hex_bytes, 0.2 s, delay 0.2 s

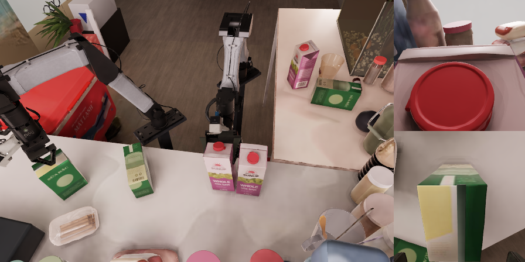R -500 588 432, -4 100 -3, -68 0 74, 87. L 18 648 421, -18 10 -98, -97 16 19, 82. Camera 781, -6 77 64, 100 8 0

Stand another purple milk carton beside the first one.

82E7FF92A7FE82C7FE1227EC7B772C7FA7F17A51BF
